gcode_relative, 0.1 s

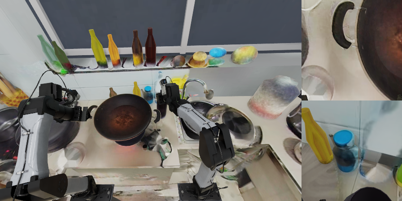R 496 -106 236, 83 31 -46, 33 -94 -3, 56. L 281 324 306, 49 -1 -87, 1 -100 2, 92. Camera -104 -49 812, 69 1 -72, -1 -100 -3

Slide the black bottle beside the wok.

T1 G91 G1 X-2.4 Y0.5 Z7.6 A0.3 B-0.7 C0.2 S56.6
T2 G91 G1 X8.2 Y-5.3 Z-1.6 A-0.1 B-0.8 C-0.4 S68.0
